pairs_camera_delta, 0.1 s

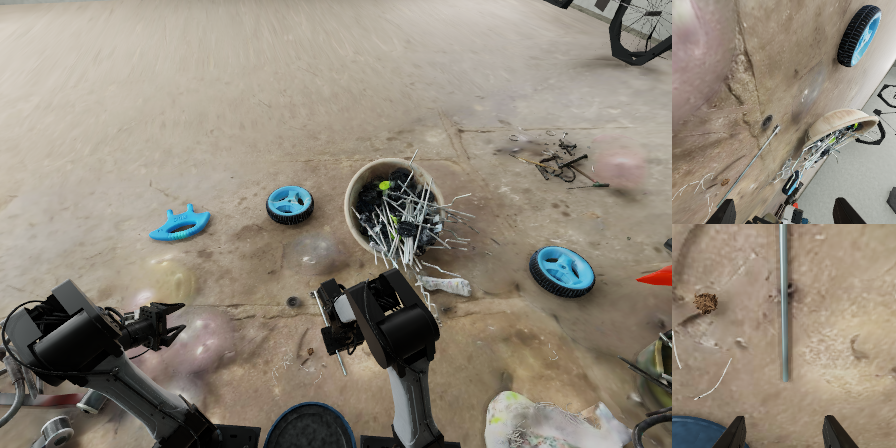R 15 340 895, -4 64 77, 94 -23 24, 48. L -420 250 864, 48 -9 87, 3 -99 -12, 59. Camera 1009, 0 -67 -75

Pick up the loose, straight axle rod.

R: position x=+2 y=+18 z=-2 rotation rx=-2.1 ry=+1.1 rz=-1.3 grip=-1 | L: position x=+9 y=-1 z=+6 rotation rx=+0.2 ry=+1.5 rz=-1.9 grip=-1
